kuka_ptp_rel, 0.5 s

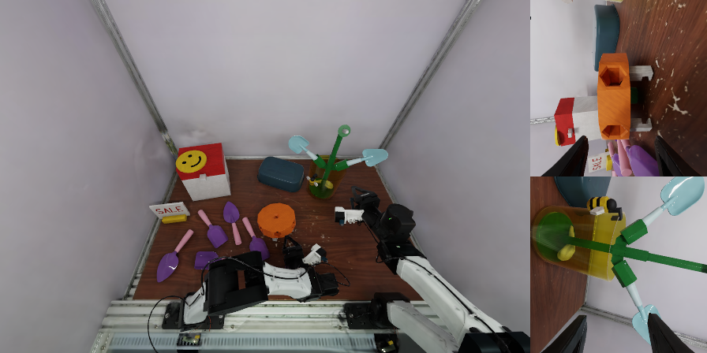R joints 1 57 25 21 -11 -100, 353 -267 209, 95 20 -22, 19 18 97, 54. L joints -80 120 73 -45 -73 -9, 217 -21 78, 94 18 -31, -28 -16 -95, 66. Camera -49 63 800, 64 1 -77, 0 -100 -1

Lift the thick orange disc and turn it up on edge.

R: GRIP(53.7)
L: PTP_REL {A1 0.00, A2 0.12, A3 0.15, A4 -0.22, A5 -0.05, A6 -0.22}
L: GRIP(66.4)
